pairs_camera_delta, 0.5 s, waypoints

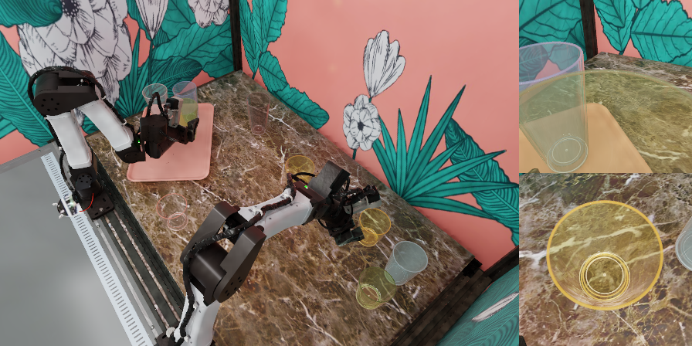R 242 127 876, 69 35 63, 18 76 -62, 91. L -241 -182 1125, 38 -62 69, 92 32 -22, 75. Camera 873, 0 -63 -78

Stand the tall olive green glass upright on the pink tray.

R: position x=+0 y=+0 z=+0 rotation rx=+0.0 ry=+0.1 rz=+0.1 grip=+1 | L: position x=+0 y=-1 z=-1 rotation rx=+0.4 ry=+0.5 rz=-0.4 grip=-18
